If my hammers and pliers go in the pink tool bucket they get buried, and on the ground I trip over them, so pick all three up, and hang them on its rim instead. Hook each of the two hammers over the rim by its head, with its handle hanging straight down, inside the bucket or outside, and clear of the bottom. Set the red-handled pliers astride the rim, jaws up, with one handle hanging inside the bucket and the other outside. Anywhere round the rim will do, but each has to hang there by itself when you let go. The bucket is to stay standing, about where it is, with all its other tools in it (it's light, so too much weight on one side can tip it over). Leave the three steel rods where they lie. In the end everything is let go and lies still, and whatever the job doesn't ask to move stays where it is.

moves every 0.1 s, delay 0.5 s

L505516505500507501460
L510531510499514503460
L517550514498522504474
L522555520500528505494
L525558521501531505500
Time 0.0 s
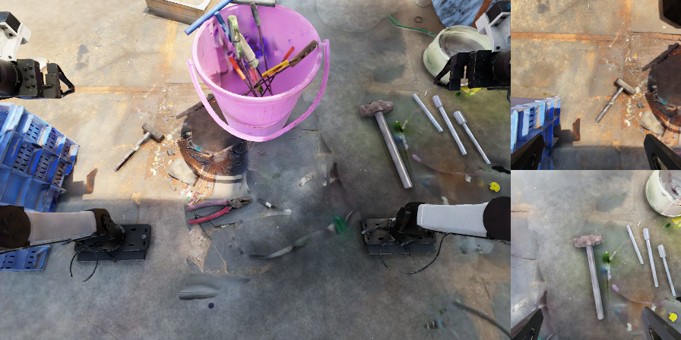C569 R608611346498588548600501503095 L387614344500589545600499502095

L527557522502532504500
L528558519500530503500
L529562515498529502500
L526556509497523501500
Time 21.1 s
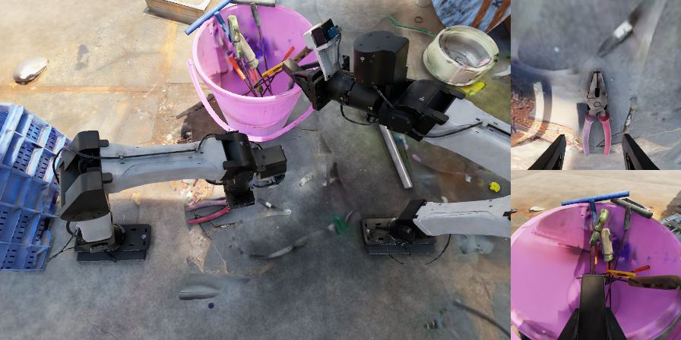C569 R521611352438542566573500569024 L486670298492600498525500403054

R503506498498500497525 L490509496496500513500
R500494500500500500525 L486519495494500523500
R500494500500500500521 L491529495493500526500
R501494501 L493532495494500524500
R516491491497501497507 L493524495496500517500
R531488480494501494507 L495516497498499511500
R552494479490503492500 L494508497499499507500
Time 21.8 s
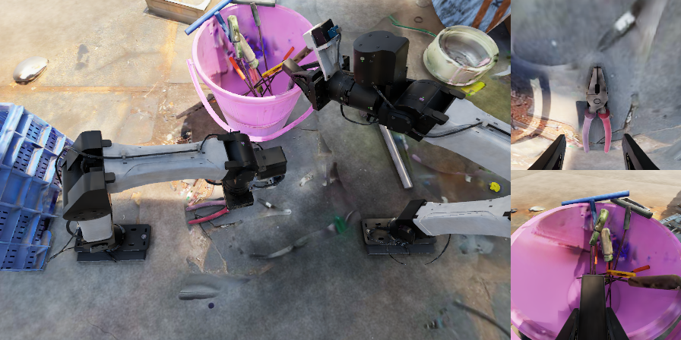C569 R521611352438542566573500569037 L485671298486599497525500403054

R568501483487506491500 L495504498499499505500
R572523496483509490500 L495501498499499504500
R567542502479510489500 L495501498499499504500
R561555507477510488500 L496501498499499504500
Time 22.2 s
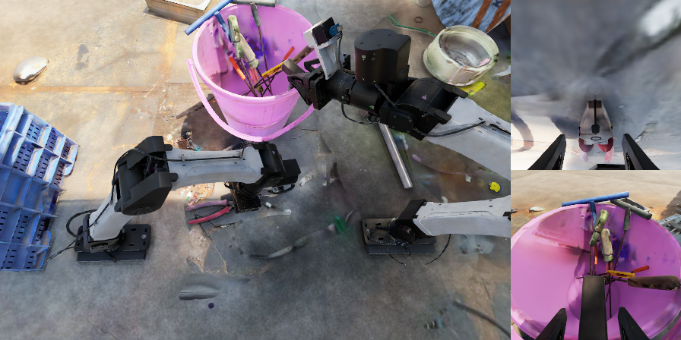C569 R522610351438543566573500568052 L484684297465593491524500403054

R557561508477510489500 L496501498499499504500
R553567510478509489500 L495501498499499503460
R550571512478508489500 L495501498499499503460
R549571511478508490500 L496501498499499503465
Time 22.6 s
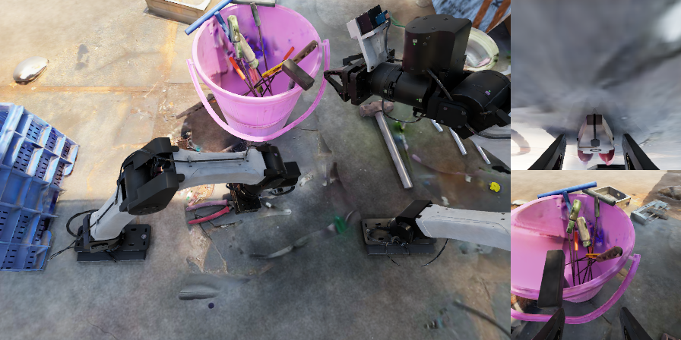C569 R545608351451553569582501557054 L484686297463593491524500403054

R549568511479507490500 L496501498500499503471
R550566508480507491500 L496501498500499503471
R551564506481507492500 L496501498500499503471
R552563502481507493500 L496501498500499503490
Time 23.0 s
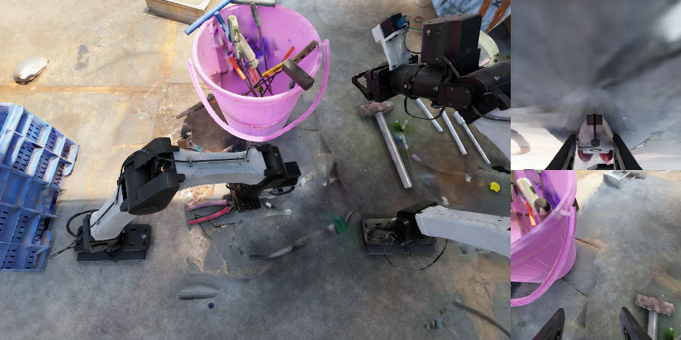C569 R565624358468569564591502542054 L484686297463592490524499403030

R551560501483507495500 L496501498500499503490
R542554499486506497500 L498489499500499501490
R535549497488504498500 L501477499501499498490
R521542492490502499500 L506462501503499490490
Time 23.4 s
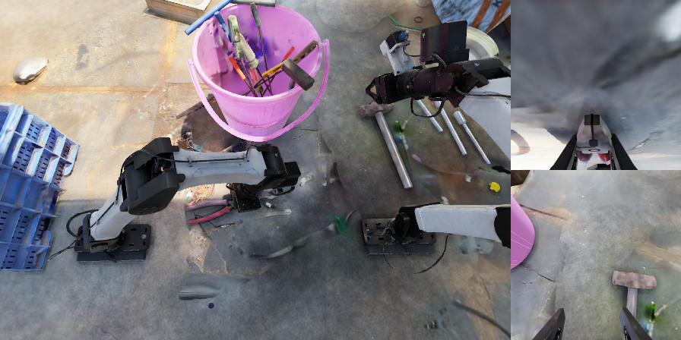C569 R583643364484583553596500530054 L484686297463592490524500403030

R512537489491501500500 L511447502505499481490
R504526488493500501500 L506438501506499478490
R502517490495499501500 L500434500506499478490
R501511492496499501500 L498451499504499484490
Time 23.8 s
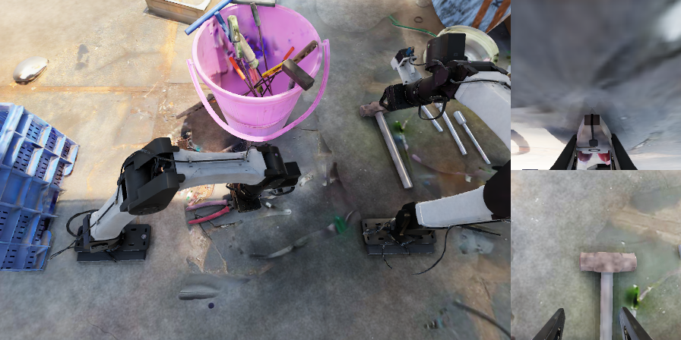C569 R600659366493591541598499519054 L484686297463592491524500403030

R499510492496499501500 L498471499502499491490
R499511490496499501500 L500485500501500495490
R499511490495499501500 L501488500500500496490
R498511489495499501500 L501487500500500496490
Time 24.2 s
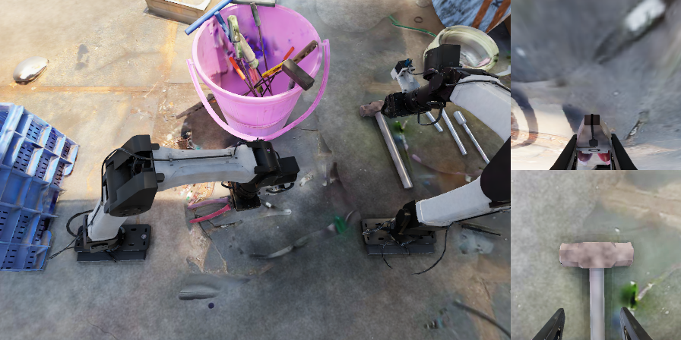C569 R603666365494592538598500518054 L485675297477597495524501403030

R498510489495499501500 L501487500500500496490
R499510490495499501500 L501487500500500496490
R499510490495499501500 L501487500500500496490
R499510489495499501500 L501487500500500496490
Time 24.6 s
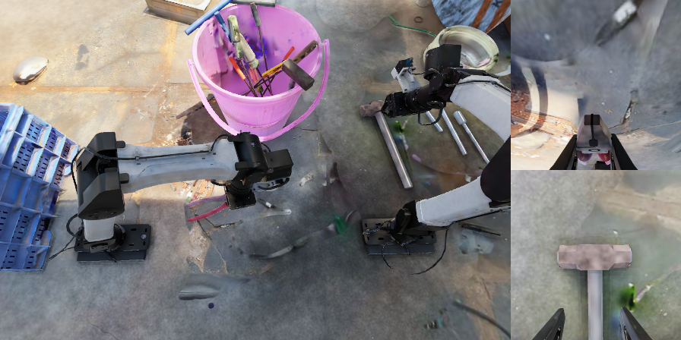C569 R603666365494592538598499518054 L484670297482598496524501403030

R498510490495499501500 L501487500500500496490
R498510489495499501500 L501487500500500496490
R499510490495500501500 L501488500500500497490
R499510490495500501500 L500489500
R499510489495500501500 L500494500
R499510490495500501500 L499496499
R498510490495499501500 L499497499
R498510489495499501500 L499497500
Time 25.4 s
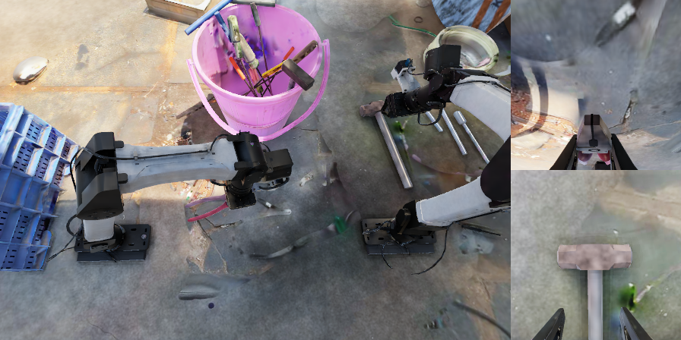C569 R603666365494592538598499518054 L485669297484599497524501403030

R499510489495500501500 L499497500
R499510490495500501500 L499497500
R499510490495500501500 L499497499
R499510490495500501500 L499497499
R499510489495500501500 L500497499
R498510490495500501500 L500497500
R499509490495500501500 L500497500
R499508491496500501500 L500497500
R499508491496500501500 L500497500
R500521493496499501500 L505477503501501491490
R502533496497499501500 L510456505501503482490
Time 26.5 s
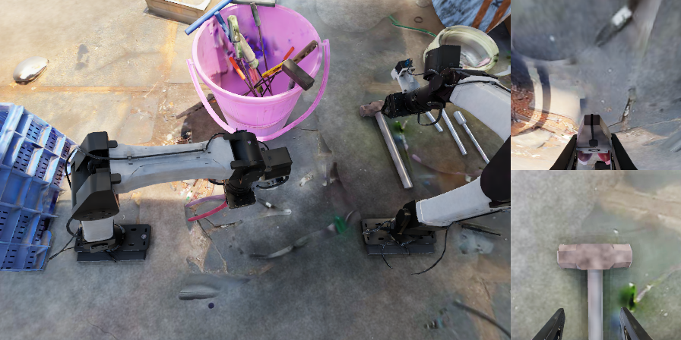C569 R603666365494592538598499518054 L485668297484599497524501403030

R503544495496499502500 L516430508502504471490
R503547496497498502500 L522414512503504463490
R502538496498498502500 L525408516504503459490
R499531496 L529406517504503458490
R498523495499498502500 L529406516505503458490
R497521493498499502500 L530403516506503457490
